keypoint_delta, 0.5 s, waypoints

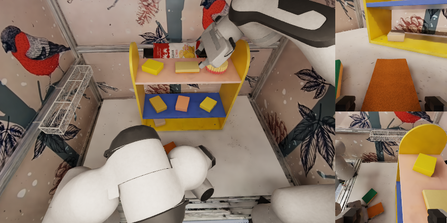R 119 347 557, -64 77 -1, -2 0 100, 76. L 41 860 383, -39 50 77, 89 0 45, 77. Camera 894, -1 77 64, 100 1 0

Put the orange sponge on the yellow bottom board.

R500500500500500495500500504 L497515511493500496505500502
